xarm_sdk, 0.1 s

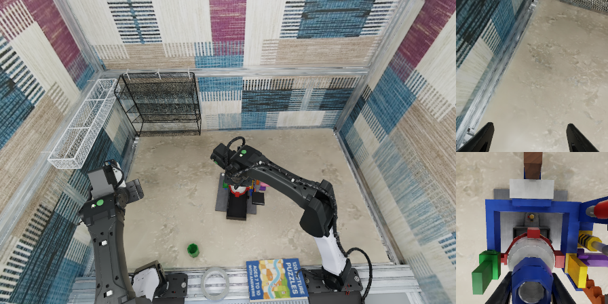R 333 5 163, 34 -5 -94, -16 -99 0, 37. L 262 402 241, 61 22 -76, 34 -94 0, 73. Camera -112 48 915, 62 0 -79, -3 -100 -2
right.set_servo_cartesian([332.6, 5.3, 162.7, 180.0, -20.1, -9.0])
right.set_gripper_position(341)
left.set_servo_cartesian([261.8, 402.0, 240.8, 179.8, -40.5, 19.7])
left.set_gripper_position(679)

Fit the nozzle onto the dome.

right.set_servo_cartesian([332.6, 5.3, 162.8, 180.1, -20.2, -9.0])
right.set_gripper_position(0)
left.set_gripper_position(681)
